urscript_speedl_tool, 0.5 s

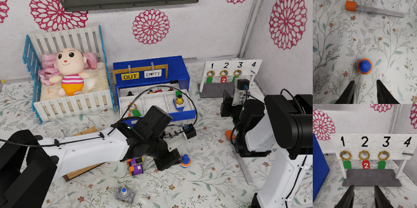R 265 631 602, -5 10 99, 100 -1 6, 33. L 63 671 370, 59 78 20, 34 -1 -94, 36. Camera 745, 0 76 66, 100 0 0

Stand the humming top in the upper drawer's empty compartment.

speedl(in_tool([0.000, 0.000, 0.000, 0.00, 0.00, 0.00]), a=5) # right
rq_move(160) # right
speedl(in_tool([0.000, 0.000, 0.001, 0.00, 0.00, 0.00]), a=5) # left
rq_move(156) # left
